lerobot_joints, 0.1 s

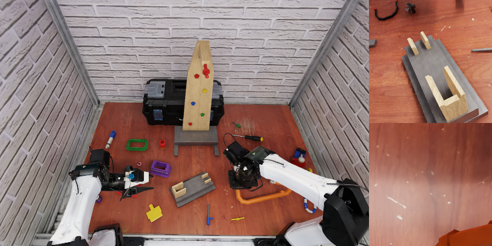R joints 37 84 58 -60 3 33, 211 -158 82, 7 1 -100, 5 -100 0, 16. L joints 10 60 43 -67 64 101, 180 182 182, 19 -88 -44, -97 -8 -25, 36. Camera -116 65 887, 63 -1 -78, 1 -100 1
{"right_j1.pos": 37.2, "right_j2.pos": 84.0, "right_j3.pos": 57.9, "right_j4.pos": -60.1, "right_j5.pos": 2.6, "right_j6.pos": 33.5, "right_grip.pos": 17, "left_j1.pos": 10.1, "left_j2.pos": 60.4, "left_j3.pos": 42.7, "left_j4.pos": -67.4, "left_j5.pos": 64.0, "left_j6.pos": 101.0, "left_grip.pos": 39}

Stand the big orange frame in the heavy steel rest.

{"right_j1.pos": 47.1, "right_j2.pos": 79.1, "right_j3.pos": 56.5, "right_j4.pos": -55.2, "right_j5.pos": 13.4, "right_j6.pos": 37.4, "right_grip.pos": 0, "left_j1.pos": 10.1, "left_j2.pos": 60.4, "left_j3.pos": 42.7, "left_j4.pos": -67.4, "left_j5.pos": 64.0, "left_j6.pos": 101.0, "left_grip.pos": 39}
